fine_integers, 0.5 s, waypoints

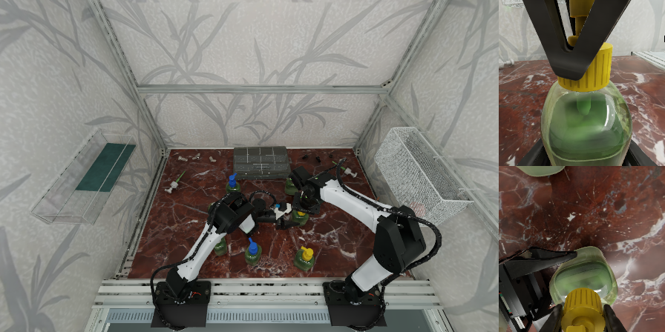R 285 -156 113, 17 -3 -99, -29 -96 -2, 32. L 285 -142 40, -4 -100 -2, -100 4 -1, 54. Camera -115 56 886, 64 1 -77, 1 -100 -1
28466,-15555,11319,30921,-4565,2693,3191,28538,-14183,3950,11903,-12515,11780,5416

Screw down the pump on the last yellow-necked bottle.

28545,-15548,11040,28463,-12134,2364,1954,28628,-14184,3760,11991,-12464,11635,4430
